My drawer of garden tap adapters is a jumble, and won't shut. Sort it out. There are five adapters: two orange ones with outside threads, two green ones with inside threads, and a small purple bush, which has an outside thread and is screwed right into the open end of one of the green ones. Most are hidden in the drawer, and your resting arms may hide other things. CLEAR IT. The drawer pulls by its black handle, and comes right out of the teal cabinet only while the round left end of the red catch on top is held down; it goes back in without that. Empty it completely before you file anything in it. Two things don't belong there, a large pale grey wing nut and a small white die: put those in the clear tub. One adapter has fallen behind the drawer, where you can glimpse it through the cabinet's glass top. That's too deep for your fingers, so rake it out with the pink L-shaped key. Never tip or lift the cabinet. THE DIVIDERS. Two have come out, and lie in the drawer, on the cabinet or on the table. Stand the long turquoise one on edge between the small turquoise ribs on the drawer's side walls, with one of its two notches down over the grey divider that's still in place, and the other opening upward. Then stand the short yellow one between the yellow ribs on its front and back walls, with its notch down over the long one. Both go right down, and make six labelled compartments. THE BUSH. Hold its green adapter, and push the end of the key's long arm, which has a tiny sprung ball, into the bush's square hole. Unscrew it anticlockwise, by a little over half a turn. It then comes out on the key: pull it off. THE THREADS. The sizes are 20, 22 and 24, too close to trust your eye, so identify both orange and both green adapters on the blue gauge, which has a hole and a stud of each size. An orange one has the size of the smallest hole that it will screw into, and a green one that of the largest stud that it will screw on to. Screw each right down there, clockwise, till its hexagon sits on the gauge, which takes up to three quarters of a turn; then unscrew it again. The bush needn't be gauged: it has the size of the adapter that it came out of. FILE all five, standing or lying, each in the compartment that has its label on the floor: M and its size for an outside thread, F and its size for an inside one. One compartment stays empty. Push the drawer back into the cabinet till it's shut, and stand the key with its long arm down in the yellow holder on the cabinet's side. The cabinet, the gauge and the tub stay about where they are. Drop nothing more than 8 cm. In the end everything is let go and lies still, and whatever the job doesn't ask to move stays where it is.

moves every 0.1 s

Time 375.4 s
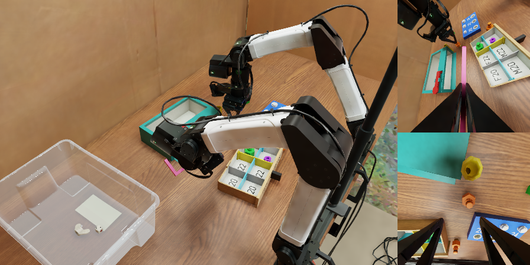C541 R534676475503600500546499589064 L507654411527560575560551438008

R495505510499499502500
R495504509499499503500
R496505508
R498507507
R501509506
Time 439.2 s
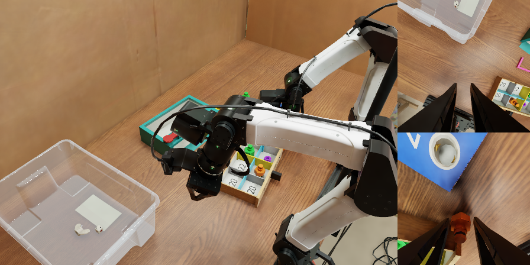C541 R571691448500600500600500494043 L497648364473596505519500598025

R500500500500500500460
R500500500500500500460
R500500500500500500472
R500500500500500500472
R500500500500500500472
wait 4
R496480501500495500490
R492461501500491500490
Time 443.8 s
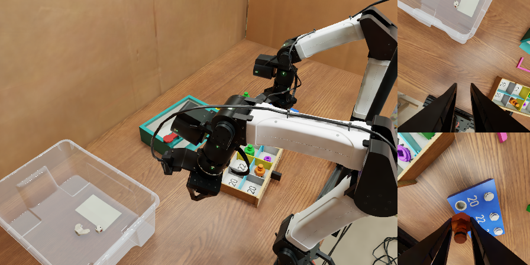C541 R568677471501600501453500588029 L497648364473596505519500598025

R500509497498495500490
R499510497498495500490
R499507497498496500490
R500504497498497500490
R499502497498497501490
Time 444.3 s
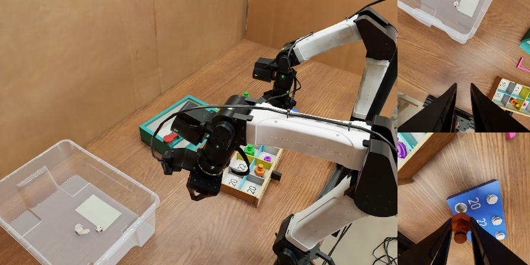C541 R568680471502600500451501587029 L497648364473596505519500598025

R499501497499497501490
R499500497499497501490
R499500498
R498499498
R498499498
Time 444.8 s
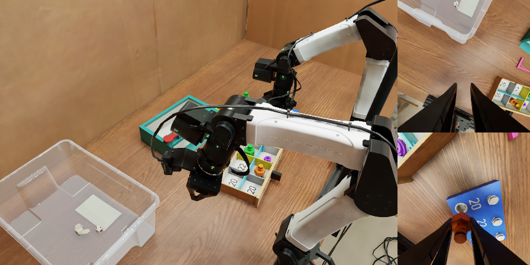C541 R568680471502600500449501586029 L497648364473596505519500598025

R499499498
R499499498
R499499498
R499499499
R499499499
R499499498
R499499499
hold
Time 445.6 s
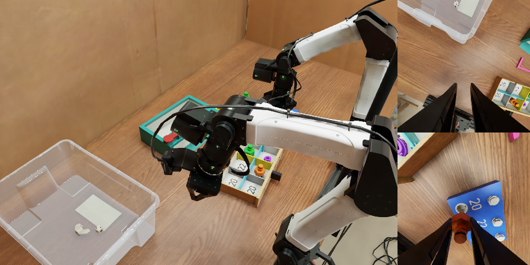C541 R568680471502600500449501586029 L497648364473596505519500598025

R499503499
R499506499
R500507499
R501508500
R501509500
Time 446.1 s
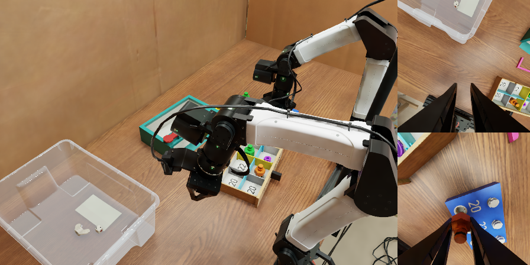C541 R568681471500600501449499586029 L497648364473596505519500598025

R501511499
R502509498
R503508498498501497490
R502506499498501497490
R502505499
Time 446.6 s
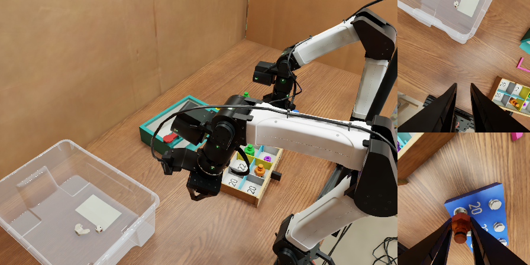C541 R568683471500600500449500586029 L497648364473596505519500598025

R501504499
R501503500
R500502500
hold
R498499501
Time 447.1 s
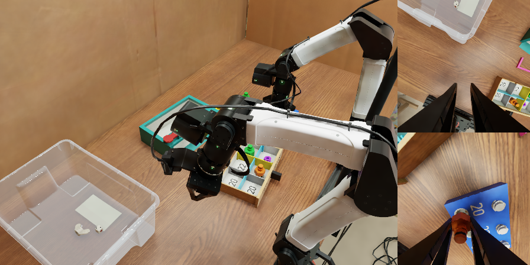C541 R568685470501600499449501586029 L497648364473596505519500598025

R498499501
R498498501
R498498501
R498498501
hold
hold
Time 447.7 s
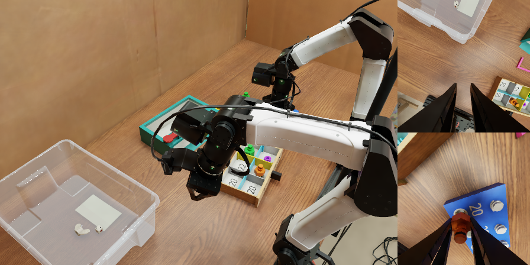C541 R568684471501600499449501586030 L497648364473596505519500598025

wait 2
R502502498501493500490
R503503497501486501490
R504503497500486500490
R506504496500482500490
R505505497500478500490
R506506496500475500490
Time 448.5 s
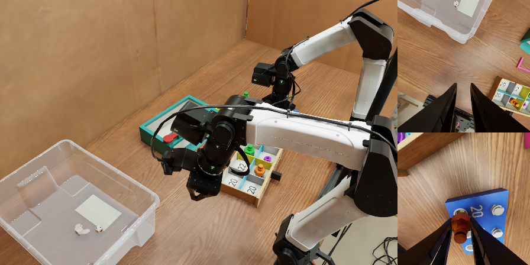C541 R568684471501600499437501578030 L497648364473596505519500598025

R505507497500473500490
R506508496500472499490
R506508496500472499490
R507509496500472499490
R507509496500471498490
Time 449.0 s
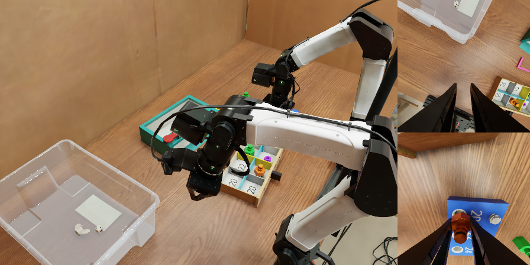C541 R567685471500600500417500556030 L497648364473596505519500598025

R507508496500471498490
R507508496500471498490
R506508496500471498490
R507508496500471498490
R507507496500471498490
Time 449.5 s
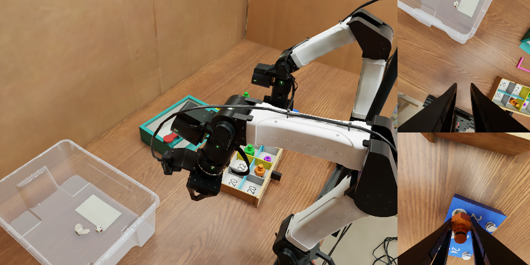C541 R568685471500600501404500528030 L497648364473596505519500598025

R506507496500471498490
R506507496500486498490
R506507496499501498490
R506507496499505498490
R506507496499505499490
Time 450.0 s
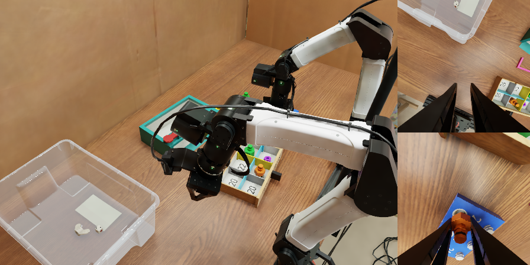C541 R568685470500600500401500515030 L497648364473596505519500598025

R506506496
R506506496
R506506496
R506506496
R505505497
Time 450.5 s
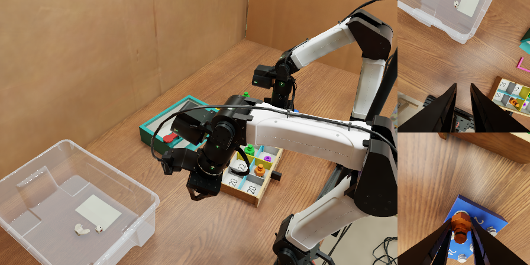C541 R569686470501600500401501517030 L497648364473596505519500598025

R503503498
R503502498
R503500498
R503500498
R502501498
hold
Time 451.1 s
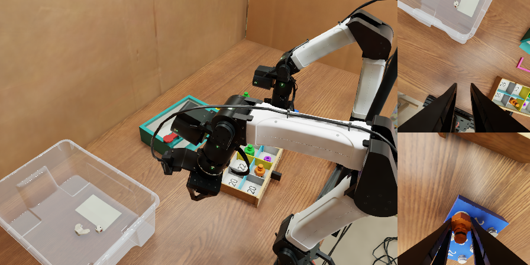C541 R569687470500600500401500517030 L497648364473596505519500598025

hold
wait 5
R501501499500507499490
R501501499500514499490
R501501499499537499490
R501501499499556499490
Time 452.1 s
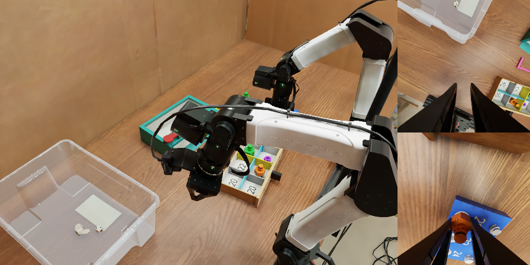C541 R569687470500600501404500529030 L497648364473596505519500598025

R500501499499570500490
R500500499499578500490
R500500499499565500490
R500500499499551500490
R500500499499555500490
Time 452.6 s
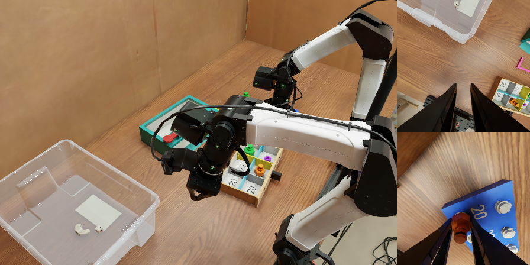C541 R569688470500600500459500591030 L497648364473596505519500598025

R500500499499565500490
R500499500499575500490
R500499499499580500490
R500500499500566500490
R500500499500551500490
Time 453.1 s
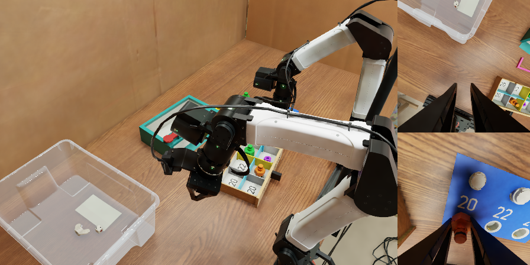C541 R569688470500600499535501594030 L497648364473596505519500598025

R500500500500555499490
R499500500500564499490
R499499500500552499490
R499499500500535499490
R499499500501525500490
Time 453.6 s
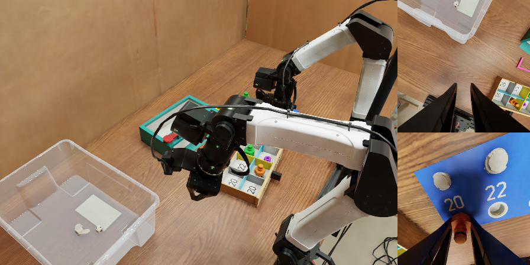C541 R569688471499600499584501554030 L497648364473596505519500598025

R499500500501524499490
R499500500501525499490
R499500500501526499490
R499500500501526499490
R499500500501526499490
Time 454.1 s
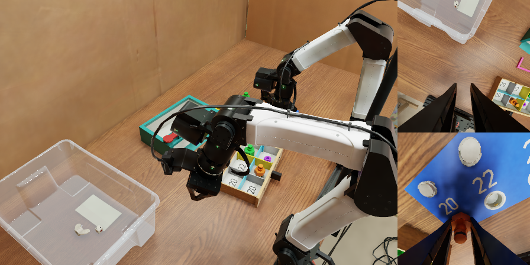C541 R570688470499600499597501526030 L497648364473596505519500598025

R498500500501526499490
R498500500501526499490
R498500500501526500490
R498500501501526500490
R498500501501526500490
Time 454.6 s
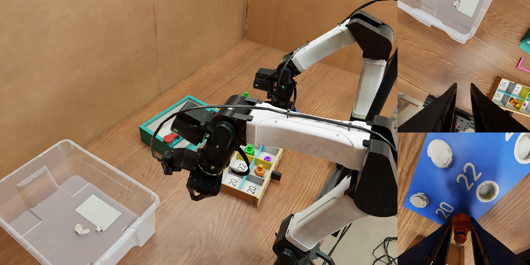C541 R570688470499600500600501496030 L497648364473596505519500598025

R500500500500500500490
R500500500500500500490
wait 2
R499499501500491499490
R498498501500484499490
R498498501500461499490
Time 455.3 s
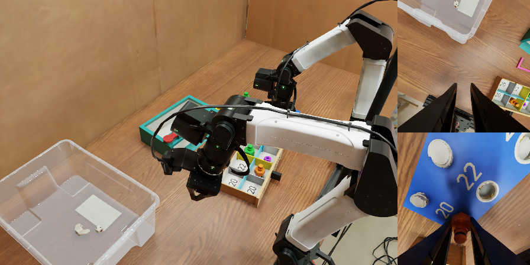C541 R570688470499600500600501499030 L497648364473596505519500598025

R498498501500440499490
R498498501501426499490
R498498501501420500490
R498498501500433500490
R498497501500447500490
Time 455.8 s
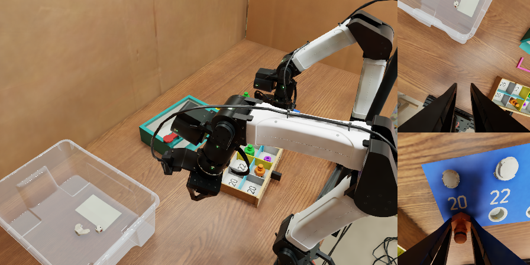C541 R570688470500600500575500567030 L497648364473596505519500598025

R498498501500444500490
R498498501500434500490
R498498501500424500490
R498498501500419499490
R498498501499432499490
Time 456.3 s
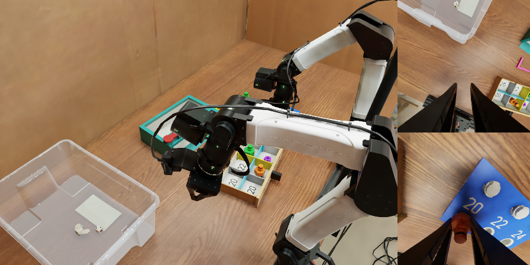C541 R569688470501600501498499600030 L497648364473596505519500598025

R498497501499447499490
R498498501499444500490
R498498502499434500490
R498498501499424499490
R498498501499419499490
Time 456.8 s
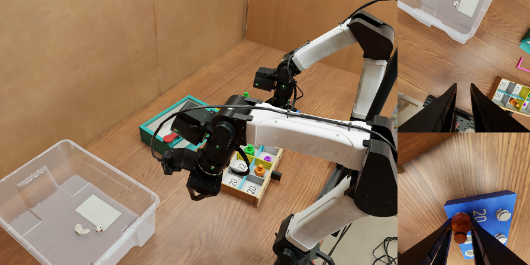C541 R569688470501600501429500570030 L497648364473596505519500598025

R498498501499433499490
R498498501499448499490
R498498501499456499490
R498498502499458499490
R498496502499469499490
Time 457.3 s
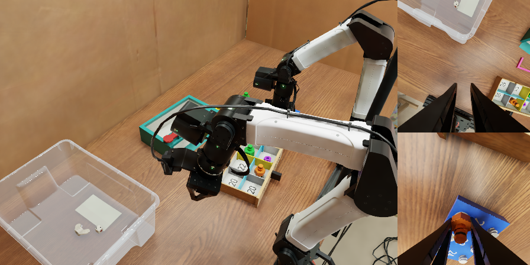C541 R569687469501600502402500519030 L497648364473596505519500598025

R498494502499481499490
R498493502499490500490
R497491502499495500490
R496491503499497500490
R495492503
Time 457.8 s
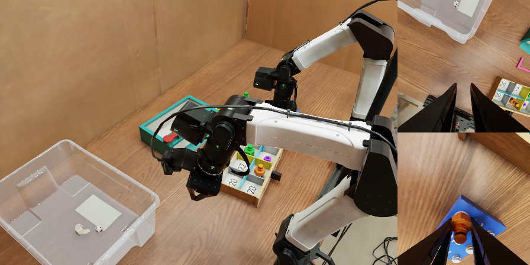C541 R571687469503600500400503503030 L497648364473596505519500598025

R493492504
R493493504
R493493504
R493493504
R493495504
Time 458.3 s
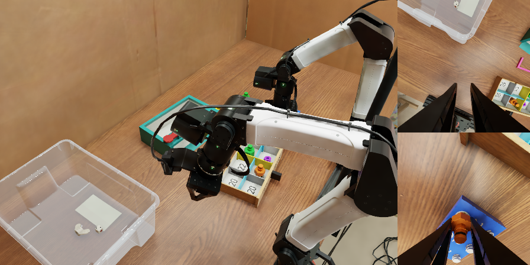C541 R571686468503600499400503502030 L497648364473596505519500598025

R492496505502499503490
R494497505
R496498504
R497498504
R498499503
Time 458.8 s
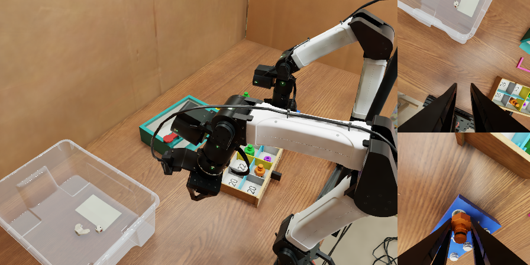C541 R569685468502600499400502501030 L497648364473596505519500598025

R499499503
R500500503
R500500502
R500500502
hold
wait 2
